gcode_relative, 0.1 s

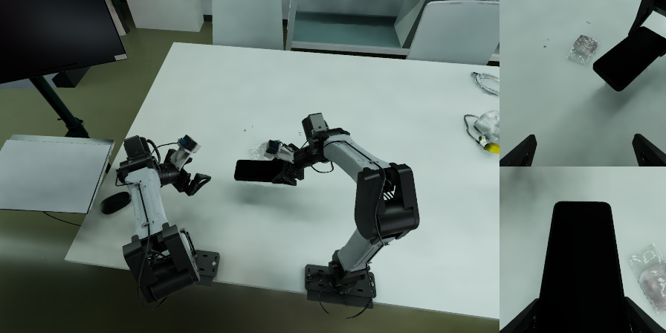R 287 -14 128, 0 69 -73, 100 2 1, 78. L 231 222 176, 60 -53 -61, -65 -76 3, 94. Camera -196 4 858, 55 8 -83, 13 -99 -1

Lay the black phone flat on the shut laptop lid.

T1 G91 G1 X1.3 Y5.4 Z-0.3 A0.4 B-0.3 C1.8 S37.2
T2 G91 G1 X-1.4 Y-1.9 Z-0.9 A0.3 B0.3 C-1.6 S94.6
